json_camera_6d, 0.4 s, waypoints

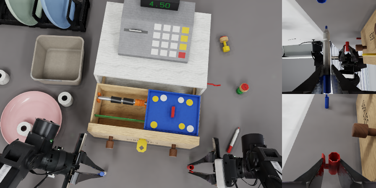R 153 221 809, -88 15 46, -3 -97 25, 19. L -111 213 733, 83 36 43, 26 -93 26, 9. Camera 907, 2 -28 -96
{"right": {"position": [0.153, 0.221, 0.809], "rotation": [-0.478, -0.209, -0.853, -0.030, -0.967, 0.254], "gripper": 0.019}, "left": {"position": [-0.111, 0.213, 0.733], "rotation": [-0.491, 0.101, 0.865, 0.264, -0.929, 0.259], "gripper": 0.009}}

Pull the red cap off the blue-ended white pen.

{"right": {"position": [0.157, 0.231, 0.836], "rotation": [-0.476, -0.198, -0.857, -0.075, -0.962, 0.264], "gripper": 0.000}, "left": {"position": [-0.119, 0.217, 0.745], "rotation": [-0.461, 0.117, 0.880, 0.253, -0.933, 0.256], "gripper": 0.000}}
